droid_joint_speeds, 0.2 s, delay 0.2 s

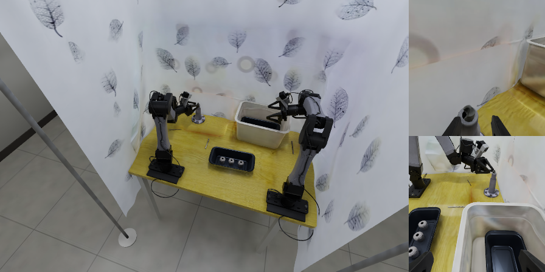R joints 3 108 100 -74 -69 -83, 365 -151 264, 0 94 -34, 100 1 2, 92. L joints 14 105 38 59 53 3, 433 304 146, 77 -63 -11, -62 -78 6, 34. Camera -570 -74 998, 65 21 -73, 31 -95 0

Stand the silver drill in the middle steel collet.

[0.00, 0.00, 0.00, 0.00, 0.00, 0.00, 0.00, -0.02, -0.23, -0.04, -0.43, -0.12, 0.12, 0.62]
